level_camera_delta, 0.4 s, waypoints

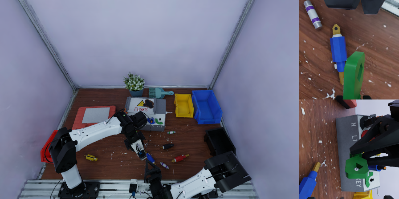R -19 759 198, -40 23 89, 11 -95 29, 66. L -59 761 283, 30 92 -26, -86 15 -48, 21. Camera 877, -1 77 64, 100 1 0

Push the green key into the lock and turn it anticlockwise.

R500500500500500499500 L499508496495501504489
